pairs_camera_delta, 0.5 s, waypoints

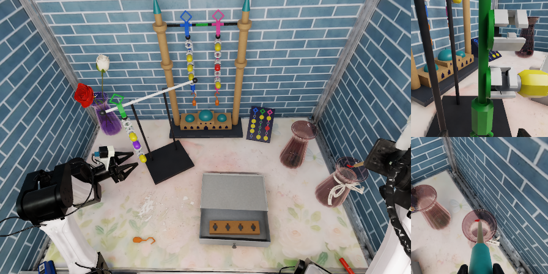R 413 41 495, 45 -13 88, 84 40 -37, 20. L -286 88 857, 87 -39 30, 49 65 -58, 55. Camera 847, -3 -65 -76

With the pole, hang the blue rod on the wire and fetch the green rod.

R: position x=+33 y=+7 z=+79 rotation rx=-8.3 ry=-3.9 rz=+3.6 grip=-20 | L: position x=+33 y=-13 z=+12 rotation rx=+0.8 ry=-0.1 rz=+1.0 grip=+1
